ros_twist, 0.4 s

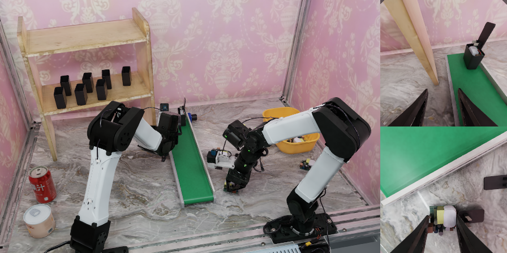R 195 -147 30, 18 26 -95, 88 -47 4, 50. L 472 47 78, 92 -3 -39, -7 -99 -10, 56. Camera -587 152 852, 80 -16 -58, -20 -98 0

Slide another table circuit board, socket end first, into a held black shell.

right_twist: {linear: {x: 0.000, y: -0.010, z: -0.001}, angular: {x: -0.01, y: 0.00, z: -0.54}}
right_gripper: {position: 0.043}
left_twist: {linear: {x: -0.029, y: 0.084, z: 0.037}, angular: {x: 0.01, y: 0.02, z: -0.03}}
left_gripper: {position: 0.056}
